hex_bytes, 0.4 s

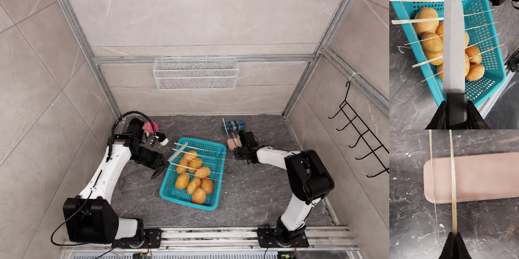R 246 834 541, -5 83 56, 100 0 9, 4. L -140 678 382, 59 80 11, 72 -46 -52, 24. Camera 883, -1 76 65, 100 1 0

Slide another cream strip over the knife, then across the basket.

96E7603B58C0859715FFF800800800800800800FFF
